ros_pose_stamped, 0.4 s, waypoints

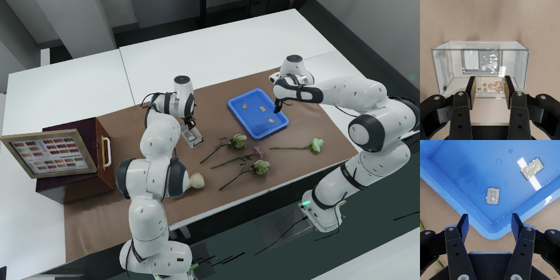R 514 -392 136, -1 -1 -100, 84 -54 -1, 58. L 592 111 110, -1 0 -100, 98 22 -1, 39. Camera -121 250 1150, 48 -18 -86, -35 -94 0
right_pose: {position: {x: 0.5135, y: -0.3919, z: 0.1362}, orientation: {x: -0.879, y: -0.478, z: 0.007, w: 0.001}}
right_gripper: {position: 0.0583}
left_pose: {position: {x: 0.5918, y: 0.1111, z: 0.1097}, orientation: {x: -0.625, y: -0.781, z: 0.001, w: 0.003}}
left_gripper: {position: 0.0386}

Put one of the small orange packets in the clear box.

right_pose: {position: {x: 0.5136, y: -0.3918, z: 0.1363}, orientation: {x: -0.879, y: -0.477, z: 0.007, w: 0.001}}
right_gripper: {position: 0.0578}
left_pose: {position: {x: 0.5902, y: 0.1120, z: 0.0684}, orientation: {x: -0.625, y: -0.781, z: 0.000, w: 0.002}}
left_gripper: {position: 0.0159}
